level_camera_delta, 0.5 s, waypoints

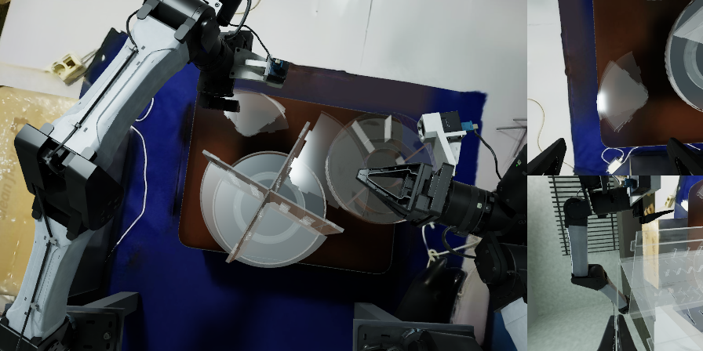R 134 499 82, -92 17 35, 15 98 -10, 3. L -45 683 286, 31 95 0, -21 7 -97, 93. Camera 835, 0 99 16, 100 0 0

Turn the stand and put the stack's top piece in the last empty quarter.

R500500500500500500497 L536584490497499503501
